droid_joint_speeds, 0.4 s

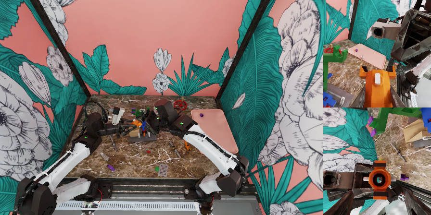R joints 46 83 87 -40 -19 77, 254 30 320, 31 78 -55, -21 -51 -84, 73. L joints -18 63 42 12 56 -15, 259 75 291, 27 -96 -9, -87 -28 40, 34. Camera -122 -60 910, 63 -1 -78, 1 -100 2

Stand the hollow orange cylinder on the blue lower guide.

[0.01, 0.00, 0.00, 0.00, 0.01, 0.01, 0.20, 0.00, 0.00, 0.00, 0.00, 0.00, 0.00, 1.00]
